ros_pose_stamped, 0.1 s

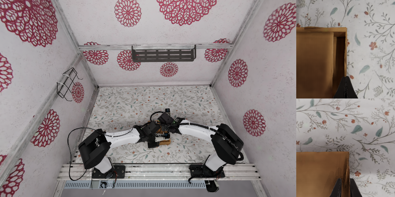R 290 -83 70, 53 2 -85, 5 -100 1, 15. L 166 -10 55, 5 -48 -87, -100 -6 -3, 2. Camera -126 41 891, 63 1 -78, -1 -100 -2
right_pose: {position: {x: 0.2899, y: -0.0827, z: 0.0702}, orientation: {x: -0.961, y: -0.025, z: -0.275, w: 0.001}}
right_gripper: {position: 0.0149}
left_pose: {position: {x: 0.1658, y: -0.0104, z: 0.0552}, orientation: {x: 0.702, y: -0.667, z: 0.191, w: 0.163}}
left_gripper: {position: 0.0021}

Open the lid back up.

right_pose: {position: {x: 0.2911, y: -0.0855, z: 0.0642}, orientation: {x: -0.963, y: -0.022, z: -0.269, w: -0.005}}
right_gripper: {position: 0.0155}
left_pose: {position: {x: 0.1659, y: -0.0104, z: 0.0552}, orientation: {x: 0.702, y: -0.667, z: 0.191, w: 0.163}}
left_gripper: {position: 0.0000}
